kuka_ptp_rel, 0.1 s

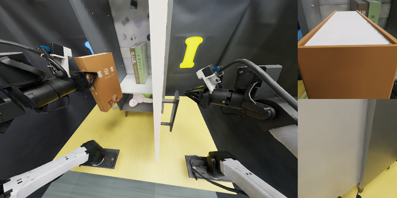R joints 8 43 57 -38 -39 -14, 218 -169 458, 61 73 -32, 76 -65 -2, 12. L joints -26 37 71 -42 -14 -2, 212 256 561, 97 -20 -13, -20 -98 2, 41. Camera -98 -32 707, 73 11 -67, 9 -99 -6

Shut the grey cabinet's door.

R: PTP_REL {A1 2.64, A2 -0.39, A3 -1.79, A4 4.04, A5 0.87, A6 1.02}
R: GRIP(3.0)
L: PTP_REL {A1 -1.51, A2 -1.12, A3 0.06, A4 -1.73, A5 -3.14, A6 -0.70}
L: GRIP(29.6)
